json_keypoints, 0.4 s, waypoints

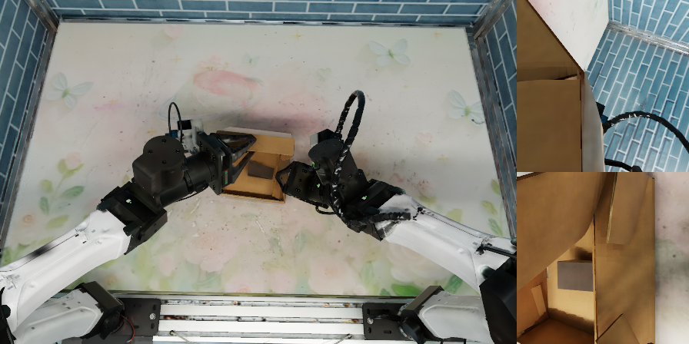R 279 -54 71, 42 52 -74, -10 -79 -61, 44. L 294 29 204, 57 -77 -28, 39 -4 92, 25. Camera 0 9 839, 36 0 -93, 2 -100 0
{"right": {"points": [228.4, -116.4, 160.4, 281.8, -28.3, 90.9, 275.7, -78.9, 51.8]}, "left": {"points": [226.2, 122.3, 237.2, 303.3, 28.5, 224.5, 285.6, 30.3, 183.3]}}

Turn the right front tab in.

{"right": {"points": [232.3, -113.9, 162.8, 278.3, -10.7, 113.3, 274.0, -46.3, 68.4]}, "left": {"points": [227.4, 124.2, 234.8, 298.9, 31.0, 208.3, 290.7, 32.0, 190.1]}}
